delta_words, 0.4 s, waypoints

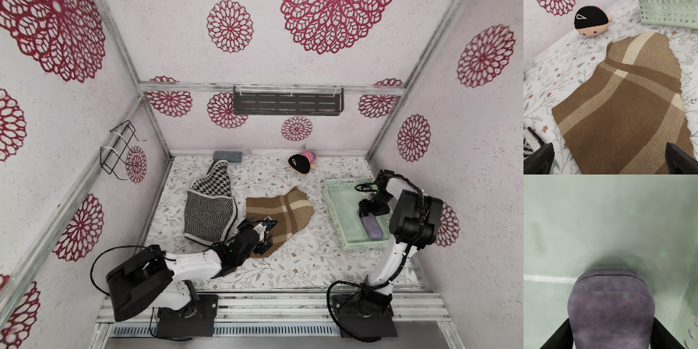R 497 865 491, 0 100 3, 100 -1 10, 61. L 9 788 383, 43 46 78, 72 34 -60, 92. Camera 902, 1 77 64, 100 -2 0

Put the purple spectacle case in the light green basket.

R right 2 down 11 near 9 tipnear 2 cw 1 open 17 L left 1 down 1 tipaway 0 open 1
